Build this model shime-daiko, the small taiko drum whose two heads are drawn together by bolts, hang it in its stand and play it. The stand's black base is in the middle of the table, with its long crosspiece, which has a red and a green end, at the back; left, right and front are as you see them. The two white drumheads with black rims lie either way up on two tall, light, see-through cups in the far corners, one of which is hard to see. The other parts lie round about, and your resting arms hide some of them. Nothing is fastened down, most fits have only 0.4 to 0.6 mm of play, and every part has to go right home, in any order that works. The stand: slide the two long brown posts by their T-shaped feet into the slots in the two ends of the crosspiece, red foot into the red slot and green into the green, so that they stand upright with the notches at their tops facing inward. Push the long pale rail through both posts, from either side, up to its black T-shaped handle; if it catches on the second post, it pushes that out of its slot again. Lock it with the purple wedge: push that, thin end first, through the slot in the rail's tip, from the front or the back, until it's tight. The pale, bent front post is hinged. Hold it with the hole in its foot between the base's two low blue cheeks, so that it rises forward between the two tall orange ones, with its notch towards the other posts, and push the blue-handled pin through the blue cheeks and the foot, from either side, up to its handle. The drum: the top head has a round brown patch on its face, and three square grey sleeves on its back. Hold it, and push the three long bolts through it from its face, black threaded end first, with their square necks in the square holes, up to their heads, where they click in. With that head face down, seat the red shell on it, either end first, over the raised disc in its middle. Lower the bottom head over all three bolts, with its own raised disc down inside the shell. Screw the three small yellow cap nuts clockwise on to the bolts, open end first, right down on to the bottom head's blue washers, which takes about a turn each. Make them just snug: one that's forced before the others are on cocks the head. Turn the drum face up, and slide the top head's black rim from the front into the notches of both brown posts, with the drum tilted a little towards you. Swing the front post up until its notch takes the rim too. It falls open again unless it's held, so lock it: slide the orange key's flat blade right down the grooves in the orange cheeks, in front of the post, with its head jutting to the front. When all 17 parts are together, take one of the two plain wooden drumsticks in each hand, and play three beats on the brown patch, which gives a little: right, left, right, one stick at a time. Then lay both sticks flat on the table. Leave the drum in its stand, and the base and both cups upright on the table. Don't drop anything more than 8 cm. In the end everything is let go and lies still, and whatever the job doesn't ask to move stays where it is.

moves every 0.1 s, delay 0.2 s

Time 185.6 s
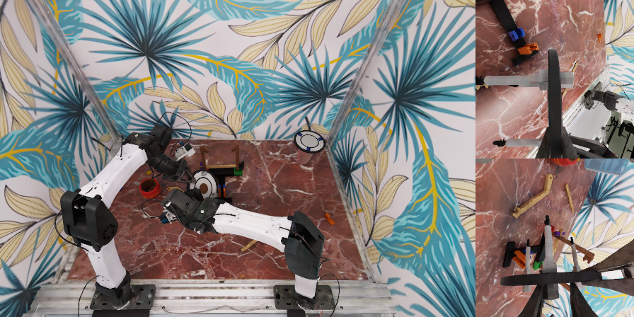C551 R468682349481562576460425552029 L466679359568573492568433471009

R520490488 L492505506503499504491
R523490490 L492505506503499504491
R524491491 L492505506503499504491
R525492491499502497500 L493505505502499504491
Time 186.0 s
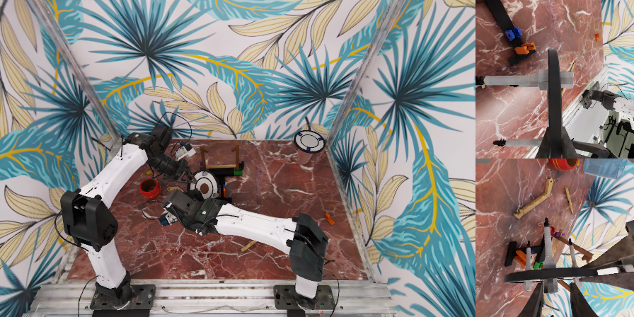C551 R468680347479563575460425552029 L467678359569572492567432471009

R525497492499502496500 L495503503501500503491
R524504493498502494500 L496502501
R524508494498503493500 L498501501
R523509495498503493500
